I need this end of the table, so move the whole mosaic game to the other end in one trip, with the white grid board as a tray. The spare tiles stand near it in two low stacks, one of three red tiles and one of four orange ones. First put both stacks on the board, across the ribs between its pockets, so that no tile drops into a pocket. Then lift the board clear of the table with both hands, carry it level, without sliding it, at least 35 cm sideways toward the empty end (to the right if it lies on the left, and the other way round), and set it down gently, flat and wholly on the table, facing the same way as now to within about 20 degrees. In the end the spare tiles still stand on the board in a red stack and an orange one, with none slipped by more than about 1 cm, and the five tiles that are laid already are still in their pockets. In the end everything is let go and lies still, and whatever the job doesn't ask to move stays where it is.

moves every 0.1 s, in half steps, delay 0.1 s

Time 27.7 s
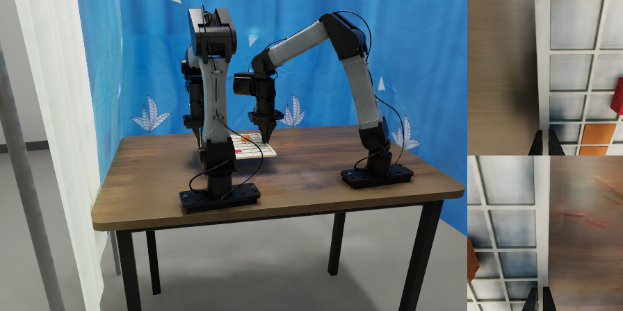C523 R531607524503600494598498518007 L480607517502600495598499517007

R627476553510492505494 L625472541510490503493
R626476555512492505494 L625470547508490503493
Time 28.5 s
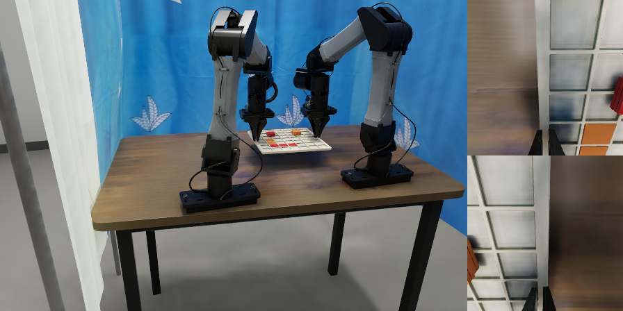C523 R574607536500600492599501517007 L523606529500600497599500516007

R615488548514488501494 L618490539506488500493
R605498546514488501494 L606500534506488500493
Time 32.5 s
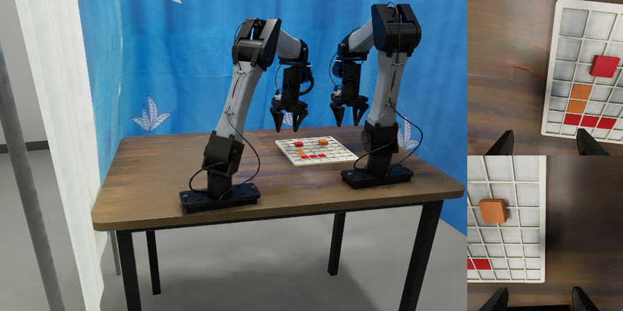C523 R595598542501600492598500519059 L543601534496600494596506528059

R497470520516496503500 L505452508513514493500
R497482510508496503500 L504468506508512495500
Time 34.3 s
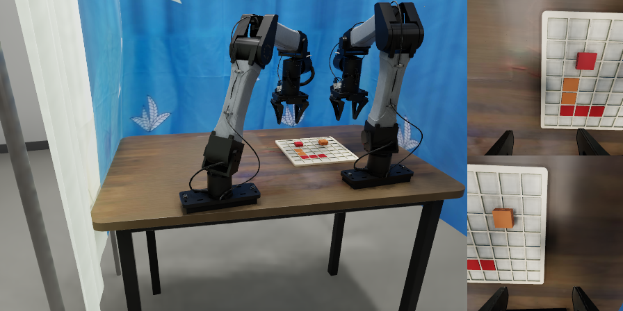C523 R595594544500600499598500522059 L544594536499600499598501521059

hold
hold
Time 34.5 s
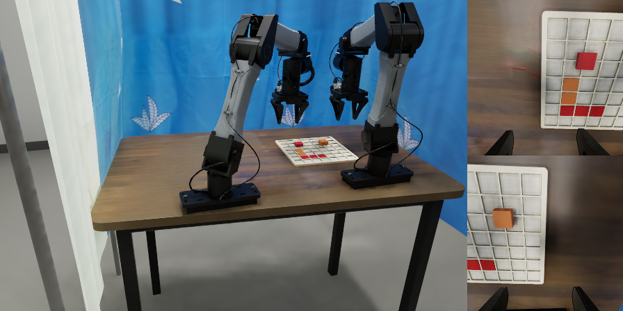C523 R595594544500600499598500522059 L544594536499600499598501521059

hold
hold
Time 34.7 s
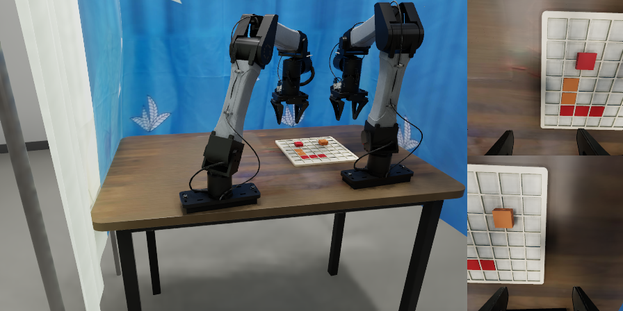C523 R595594544500600499598500522059 L544594536499600499598501521059

hold
hold
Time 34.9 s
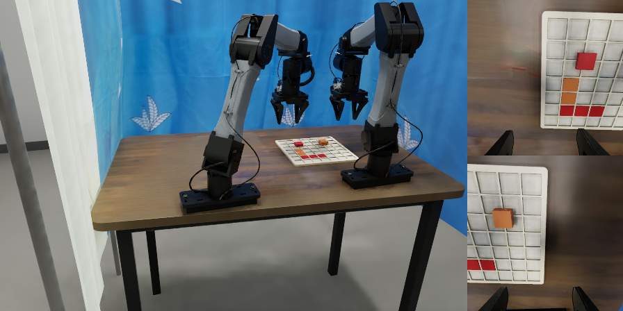C523 R595595544500600499598500522059 L544594536499600499598501522059

hold
hold
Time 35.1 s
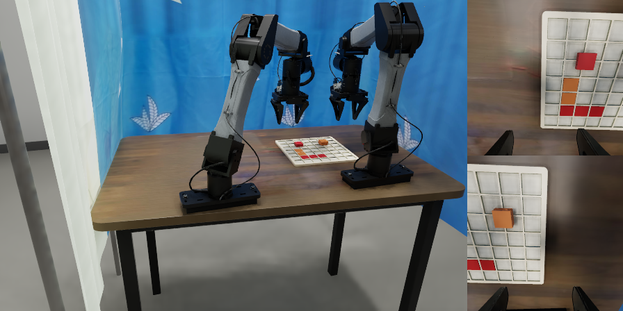C523 R595595544500600499598500522059 L544594536499600499598501522059

hold
hold
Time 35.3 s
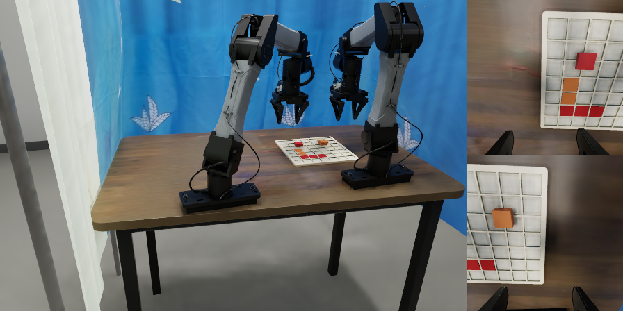C523 R595595544500600499598500522059 L544594536499600499598501522059

done
